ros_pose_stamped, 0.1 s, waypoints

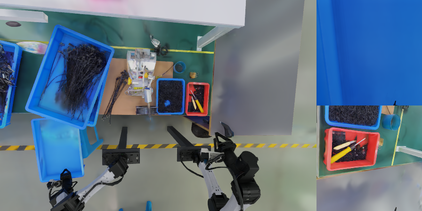R 202 -205 334, 59 16 -79, 78 13 61, 38. L -190 634 -242, 29 31 -90, 95 3 32, 45. Camera 422 185 1099, -9 -15 -98, 1 -99 15
right_pose: {position: {x: 0.2019, y: -0.2051, z: 0.3342}, orientation: {x: 0.606, y: 0.727, z: 0.266, w: 0.183}}
right_gripper: {position: 0.0383}
left_pose: {position: {x: -0.1899, y: 0.6344, z: -0.2420}, orientation: {x: 0.663, y: 0.716, z: 0.219, w: 0.002}}
left_gripper: {position: 0.0453}

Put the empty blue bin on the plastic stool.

right_pose: {position: {x: 0.2021, y: -0.2050, z: 0.3339}, orientation: {x: 0.605, y: 0.728, z: 0.266, w: 0.183}}
right_gripper: {position: 0.0388}
left_pose: {position: {x: -0.2303, y: 0.6090, z: -0.1509}, orientation: {x: 0.657, y: 0.728, z: 0.198, w: -0.019}}
left_gripper: {position: 0.0568}
